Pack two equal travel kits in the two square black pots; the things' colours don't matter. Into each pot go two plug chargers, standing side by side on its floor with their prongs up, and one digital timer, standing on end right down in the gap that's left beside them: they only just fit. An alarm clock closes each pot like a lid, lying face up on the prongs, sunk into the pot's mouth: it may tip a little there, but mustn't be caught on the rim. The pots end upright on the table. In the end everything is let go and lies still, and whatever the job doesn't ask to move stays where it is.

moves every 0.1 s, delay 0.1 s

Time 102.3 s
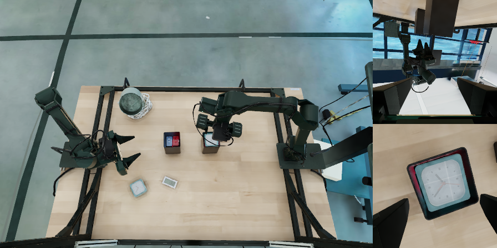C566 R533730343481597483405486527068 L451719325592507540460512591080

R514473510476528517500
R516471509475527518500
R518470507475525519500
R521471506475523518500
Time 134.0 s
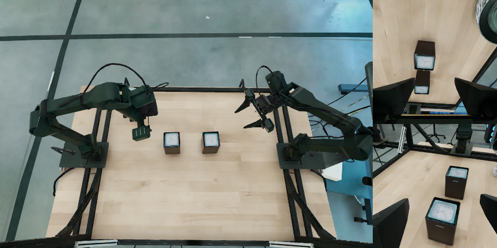C566 R555704346413534465463499593069 L465705344532594508485496599071

hold
hold
hold
hold
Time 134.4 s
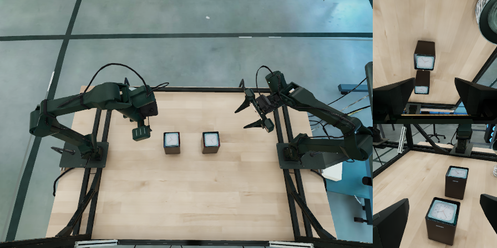C566 R555704346413534465463499593069 L465705344532594508485496599071

hold
hold
hold
hold
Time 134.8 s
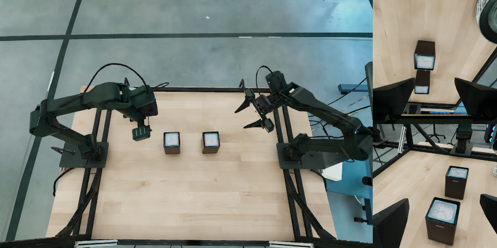C566 R555704346413534465463499593069 L465705344532594508485497599071

hold
hold
hold
hold
